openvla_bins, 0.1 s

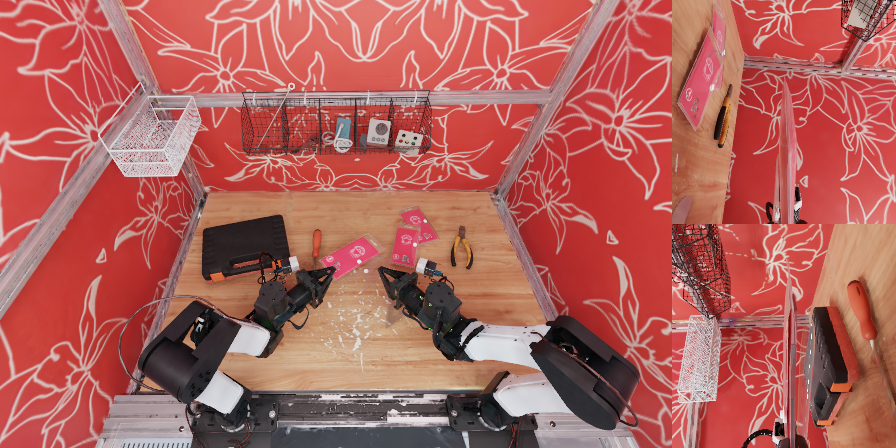R 123 124 821, -60 -53 59, 7 70 71, 2. L -14 127 830, 73 -51 45, -4 -69 -72, 9. Camera 875, -1 -64 -77

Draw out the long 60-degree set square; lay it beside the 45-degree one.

134 134 125 126 130 127 0 128 128 128 128 128 128 14
